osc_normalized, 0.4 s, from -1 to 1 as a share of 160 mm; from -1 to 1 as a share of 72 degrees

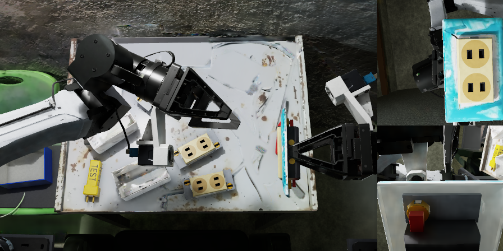R 142 -140 945, 4 97 -23, 10 -23 -97, 39. L 189 -41 969, -47 -88 11, 16 -21 -97, 92. Camera -1 -8 1504, 31 4 -95, 1 -100 -3

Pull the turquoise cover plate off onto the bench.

[0.002, 0.003, 0.002, 0.003, 0.002, 0.000, 0.41, 0.001, -0.002, 0.001, -0.001, -0.003, -0.004, -0.95]
